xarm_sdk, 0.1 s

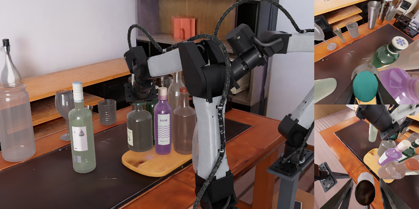R 207 0 273, 53 56 -63, 73 -69 1, 57. L 453 56 205, 61 -46 -64, -58 -81 2, 33. Camera -349 820 594, 64 -69 -34, -73 -68 -1
right.set_servo_cartesian([207.0, -0.4, 272.8, 179.5, -50.6, 47.1])
right.set_gripper_position(517)
left.set_servo_cartesian([453.0, 56.0, 205.1, 178.0, -49.8, -34.1])
left.set_gripper_position(305)

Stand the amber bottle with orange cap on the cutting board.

right.set_servo_cartesian([206.5, -0.8, 263.2, 180.2, -49.5, 47.1])
right.set_gripper_position(507)
left.set_servo_cartesian([454.8, 55.9, 190.7, 177.7, -49.0, -33.3])
left.set_gripper_position(0)
